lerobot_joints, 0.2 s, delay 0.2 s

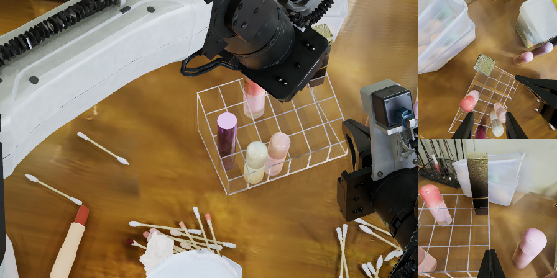R joints 9 123 41 65 -25 -7, 454 -82 47, 79 56 -26, 58 -82 1, 1. L joints -27 117 103 -47 1 3, 452 -3 145, 42 -23 -88, -50 -87 -1, 36. Camera -14 -44 765, 50 13 -86, 25 -97 0
{"right_j1.pos": 9.5, "right_j2.pos": 122.7, "right_j3.pos": 40.6, "right_j4.pos": 65.4, "right_j5.pos": -24.8, "right_j6.pos": -7.5, "right_grip.pos": 1, "left_j1.pos": -26.5, "left_j2.pos": 116.9, "left_j3.pos": 102.5, "left_j4.pos": -46.8, "left_j5.pos": 1.2, "left_j6.pos": 2.9, "left_grip.pos": 38}

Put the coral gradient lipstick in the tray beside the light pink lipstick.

{"right_j1.pos": 9.5, "right_j2.pos": 122.3, "right_j3.pos": 40.6, "right_j4.pos": 63.7, "right_j5.pos": -24.7, "right_j6.pos": -7.6, "right_grip.pos": 0, "left_j1.pos": -21.2, "left_j2.pos": 119.4, "left_j3.pos": 106.2, "left_j4.pos": -49.2, "left_j5.pos": 5.3, "left_j6.pos": 13.4, "left_grip.pos": 38}
